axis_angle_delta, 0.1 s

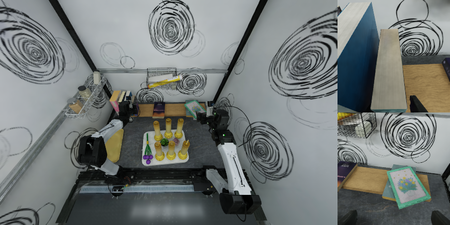R 336 -278 347, 93 16 -33, 17 -98 0, 90. L 493 258 233, 92 2 -40, 1 -100 -2, 36. Camera -110 -40 885, 63 -1 -78, -1 -100 0

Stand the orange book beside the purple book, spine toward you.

right gripper: 9.0
left position: -3.4 -0.2 2.0; rotation: 0.59 -0.50 -0.63 1.4; gripper: 3.6
